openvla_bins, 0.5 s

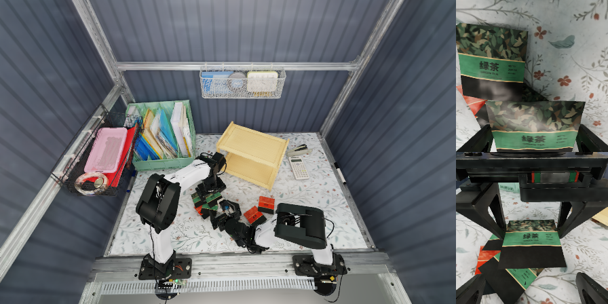R -37 254 846, -51 -45 74, 85 -41 34, 88. L -76 204 888, 1 65 76, 86 -40 33, 75. Camera 881, 0 -64 -77

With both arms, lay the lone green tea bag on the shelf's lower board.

128 128 128 128 128 128 255 128 128 128 128 128 128 210
